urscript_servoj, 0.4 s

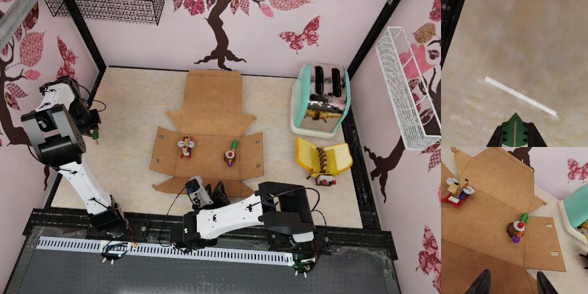R joints 97 110 70 -75 69 80, 122 -12 130, 94 -4 -33, 16 -81 57, 43. L joints 27 113 88 -65 0 -3, 332 468 68, 0 0 -100, 47 -88 0, 23. Camera -184 -35 915, 50 1 -87, 6 -100 2
servoj([1.6860, 1.9199, 1.2139, -1.3090, 1.2011, 1.4002]) # right
rq_move(136) # right
servoj([0.4706, 1.9743, 1.5325, -1.1353, -0.0031, -0.0448]) # left
rq_move(191) # left

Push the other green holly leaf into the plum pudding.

rq_move(135) # right
servoj([0.4695, 1.9564, 1.5464, -1.1587, -0.0027, -0.0460]) # left
rq_move(201) # left
